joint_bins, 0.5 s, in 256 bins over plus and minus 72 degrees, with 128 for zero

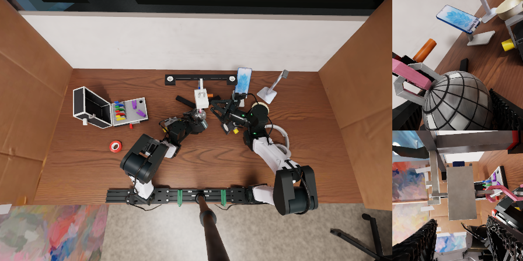R joints 10 85 41 42 -55 90, 361 -50 266, 43 90 -2, -3 -1 -100, 54. L joints -30 109 34 62 10 42, 389 2 109, 75 -62 -23, -60 -50 -63, 70. Camera 26 39 902, 33 -2 -94, 0 -100 2

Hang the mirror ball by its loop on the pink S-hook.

128 128 128 128 128 128 152 128 129 128 128 128 128 79
